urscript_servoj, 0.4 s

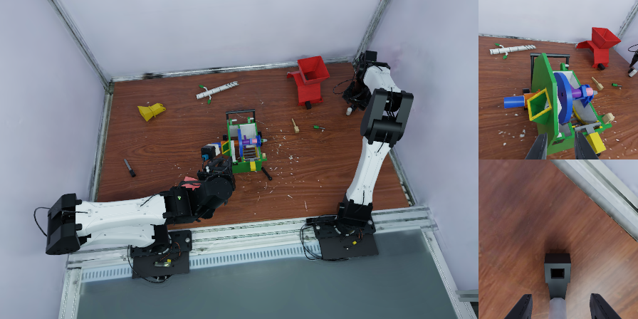R joints -17 129 106 -54 9 31, 463 -467 47, 17 -21 -96, -76 -65 1, 45. L joints -80 56 34 -10 -55 -41, 179 68 206, 89 -34 -31, -28 -93 23, 21. Camera -199 45 936, 46 -2 -89, -9 -100 -2
servoj([-0.2892, 2.2512, 1.8534, -0.9375, 0.1520, 0.5469]) # right
rq_move(123) # right
servoj([-1.3981, 0.9817, 0.5882, -0.1695, -0.9535, -0.7176]) # left
rq_move(194) # left

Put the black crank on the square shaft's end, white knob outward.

servoj([-0.2948, 2.2857, 1.8366, -0.8808, 0.1407, 0.5357]) # right
rq_move(121) # right
rq_move(193) # left
